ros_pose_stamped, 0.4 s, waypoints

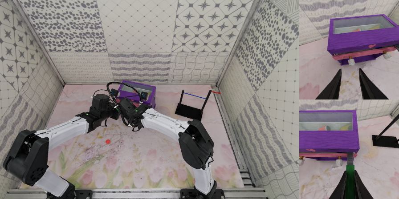R 375 -35 168, 70 -20 -69, -27 -96 1, 17. L 415 110 163, 74 -34 -58, -42 -91 0, 40. Camera -117 -56 884, 63 -1 -78, -1 -100 1
right_pose: {position: {x: 0.3750, y: -0.0346, z: 0.1676}, orientation: {x: 0.910, y: -0.124, z: 0.392, w: 0.057}}
right_gripper: {position: 0.0173}
left_pose: {position: {x: 0.4150, y: 0.1097, z: 0.1634}, orientation: {x: 0.867, y: -0.192, z: 0.449, w: 0.098}}
left_gripper: {position: 0.0403}

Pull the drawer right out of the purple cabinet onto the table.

right_pose: {position: {x: 0.3753, y: -0.0344, z: 0.1679}, orientation: {x: 0.909, y: -0.124, z: 0.393, w: 0.057}}
right_gripper: {position: 0.0000}
left_pose: {position: {x: 0.4300, y: 0.0996, z: 0.1526}, orientation: {x: 0.870, y: -0.171, z: 0.454, w: 0.089}}
left_gripper: {position: 0.0401}
